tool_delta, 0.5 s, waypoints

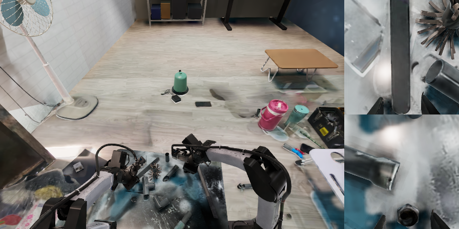R 77 830 386, -29 95 11, 36 0 93, 46. L -190 829 326, 28 91 29, 72 0 -70, 38. Camera 848, 0 73 68, 100 0 0

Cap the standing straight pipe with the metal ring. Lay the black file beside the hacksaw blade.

R498499504500499498499 L499500505499500501501
